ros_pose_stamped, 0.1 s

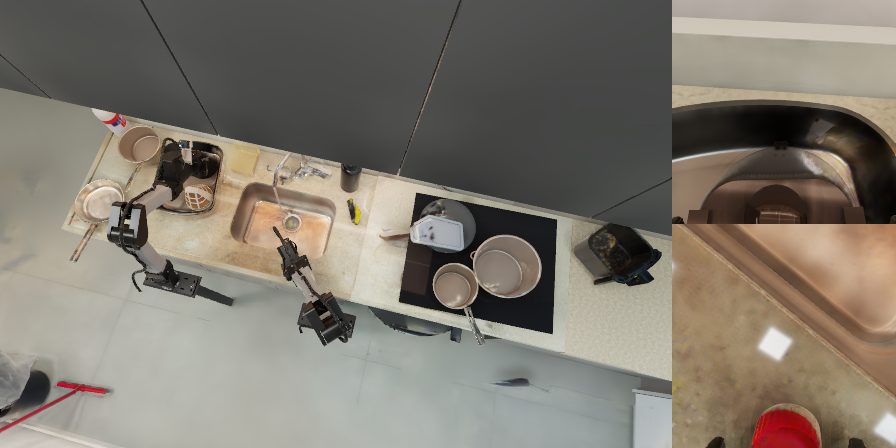R 166 -141 21, 19 21 -96, 61 -79 -5, 55. L 485 356 99, 81 7 -58, 9 -100 0, 92. Camera -70 -366 1477, 29 7 -95, 24 -97 0
right_pose: {position: {x: 0.1662, y: -0.1411, z: 0.0214}, orientation: {x: -0.938, y: -0.317, z: -0.122, w: 0.069}}
right_gripper: {position: 0.0546}
left_pose: {position: {x: 0.4855, y: 0.3561, z: 0.0986}, orientation: {x: -0.889, y: -0.039, z: -0.455, w: 0.020}}
left_gripper: {position: 0.0923}

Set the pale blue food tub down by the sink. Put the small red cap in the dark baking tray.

right_pose: {position: {x: 0.1630, y: -0.1514, z: 0.0585}, orientation: {x: -0.941, y: -0.304, z: -0.129, w: 0.069}}
right_gripper: {position: 0.0551}
left_pose: {position: {x: 0.4524, y: 0.3505, z: 0.1242}, orientation: {x: -0.889, y: -0.039, z: -0.456, w: 0.019}}
left_gripper: {position: 0.0932}
